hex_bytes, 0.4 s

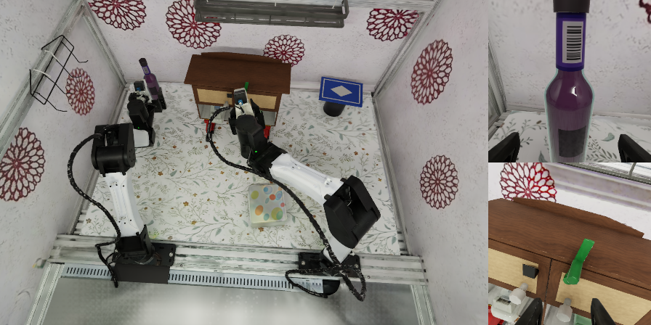R 10 656 546, -9 13 99, 98 -18 12, 41. L -372 829 754, -7 6 100, 100 0 7, 83. Camera 935, 1 89 46, 100 -1 0

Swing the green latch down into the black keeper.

7FE7F78D880B7FF7E092080080080080080080018F
